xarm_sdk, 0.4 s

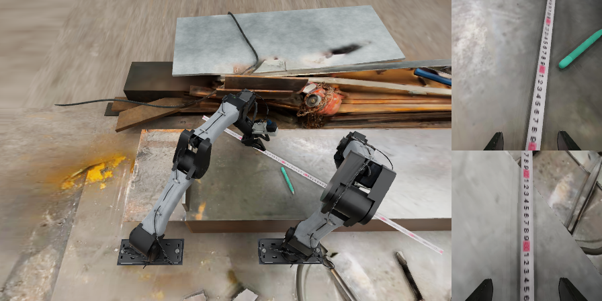R 184 -469 58, -34 -46 -82, -83 56 2, 58. L 389 -173 53, -32 -69 -64, -91 41 1, 47. Camera -97 -7 871, 49 -1 -87, -1 -100 1
right.set_servo_cartesian([184.1, -469.1, 57.5, 178.6, -34.8, -123.5])
right.set_gripper_position(532)
left.set_servo_cartesian([389.1, -173.4, 52.7, 178.7, -49.9, -113.4])
left.set_gripper_position(433)

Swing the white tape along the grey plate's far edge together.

right.set_servo_cartesian([185.1, -470.1, 58.0, 178.9, -34.8, -123.6])
right.set_gripper_position(531)
left.set_servo_cartesian([388.1, -171.6, 49.0, 178.4, -49.8, -113.0])
left.set_gripper_position(423)
